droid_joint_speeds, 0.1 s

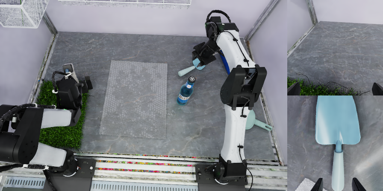R joints 5 142 133 -72 -10 62, 512 -236 71, 13 18 -97, -82 -53 -21, 41. L joints -4 90 20 50 -20 -2, 380 337 102, 90 28 -33, 27 -96 -7, 93. Camera -32 6 790, 43 2 -90, 5 -100 0

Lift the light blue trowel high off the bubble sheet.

[-0.01, 0.02, 0.05, -0.02, 0.00, 0.01, 0.57, 0.00, 0.00, 0.00, 0.00, 0.00, 0.00, 0.00]
